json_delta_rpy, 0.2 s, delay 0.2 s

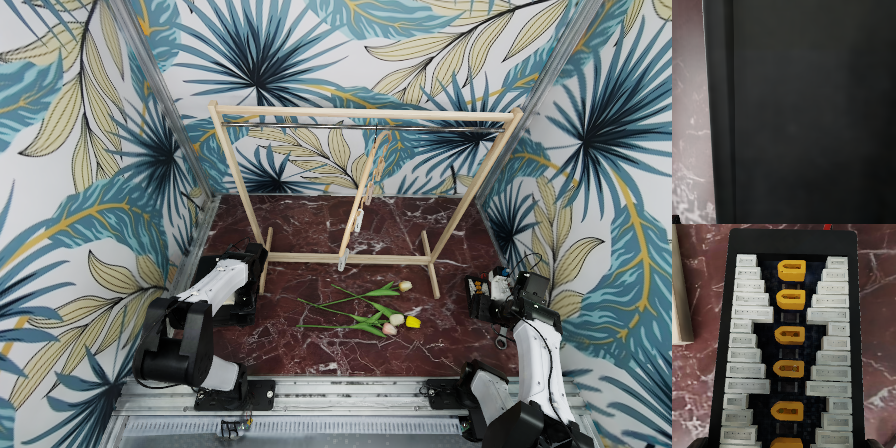R 199 -380 112, 46 -6 -89, -21 -98 -4, 68. L 216 317 59, -6 26 -96, 99 10 -3, 92. Camera -106 59 879, 62 -2 -78, -1 -100 2

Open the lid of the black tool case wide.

{"right": {"position": {"x": -0.5, "y": 27.5, "z": 4.7}, "rotation": {"roll": 1.7, "pitch": -0.4, "yaw": 8.6}, "grip": 0.62}, "left": {"position": {"x": 0.2, "y": -1.6, "z": -1.4}, "rotation": {"roll": 1.1, "pitch": 0.7, "yaw": -0.6}}}
